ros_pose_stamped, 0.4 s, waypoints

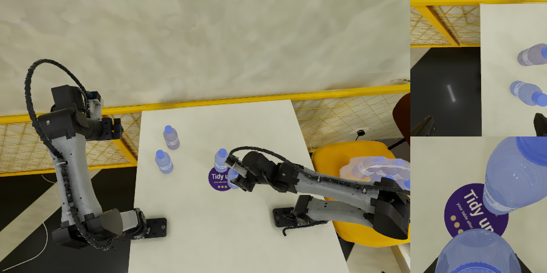R 159 -76 100, 34 50 -80, 83 -56 0, 58. L 272 360 315, 46 1 -89, 2 -100 0, 93. Camera -119 46 919, 49 -1 -87, -7 -100 -3
right_pose: {position: {x: 0.1592, y: -0.0764, z: 0.0997}, orientation: {x: -0.838, y: -0.445, z: -0.280, w: 0.148}}
right_gripper: {position: 0.0582}
left_pose: {position: {x: 0.2717, y: 0.3596, z: 0.3148}, orientation: {x: -0.972, y: -0.007, z: -0.236, w: 0.001}}
left_gripper: {position: 0.0931}

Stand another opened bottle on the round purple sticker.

right_pose: {position: {x: 0.1627, y: -0.0716, z: 0.1025}, orientation: {x: -0.832, y: -0.442, z: -0.296, w: 0.156}}
right_gripper: {position: 0.0521}
left_pose: {position: {x: 0.2716, y: 0.3595, z: 0.3148}, orientation: {x: -0.972, y: -0.008, z: -0.236, w: 0.001}}
left_gripper: {position: 0.0932}
